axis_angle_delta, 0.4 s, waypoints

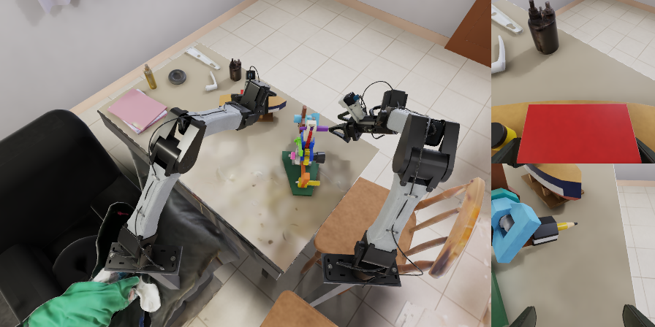R 467 -276 86, 45 71 -54, 84 -54 -1, 70. L 564 29 88, 86 4 -52, 4 -100 0, 82. Camera -189 0 857, 53 3 -85, 5 -100 -1

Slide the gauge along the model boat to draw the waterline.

right position: 0.0 0.0 0.0; rotation: 0.01 0.92 0.40 0.1; gripper: 7.0
left position: -1.9 -0.2 0.9; rotation: -0.89 0.09 0.44 0.9; gripper: 8.3
